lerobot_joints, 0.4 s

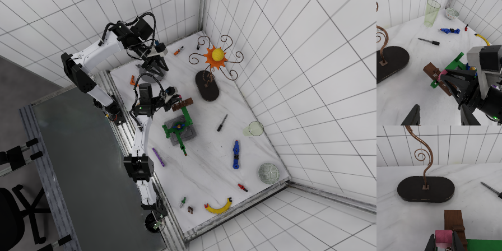R joints 64 134 119 -32 58 43, 379 141 168, 92 -6 -39, -6 -100 0, 17. L joints 16 94 90 -69 61 48, 365 257 269, 38 -80 -47, -76 -56 34, 44. Camera 297 -149 976, 8 16 -98, 89 -45 0
{"right_j1.pos": 64.0, "right_j2.pos": 134.3, "right_j3.pos": 119.2, "right_j4.pos": -31.7, "right_j5.pos": 58.3, "right_j6.pos": 43.3, "right_grip.pos": 18, "left_j1.pos": 16.4, "left_j2.pos": 94.3, "left_j3.pos": 89.7, "left_j4.pos": -68.6, "left_j5.pos": 60.7, "left_j6.pos": 47.9, "left_grip.pos": 45}

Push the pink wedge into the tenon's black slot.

{"right_j1.pos": 64.4, "right_j2.pos": 134.6, "right_j3.pos": 117.2, "right_j4.pos": -29.1, "right_j5.pos": 59.2, "right_j6.pos": 43.8, "right_grip.pos": 0, "left_j1.pos": 16.4, "left_j2.pos": 94.3, "left_j3.pos": 89.7, "left_j4.pos": -68.6, "left_j5.pos": 60.7, "left_j6.pos": 47.9, "left_grip.pos": 44}
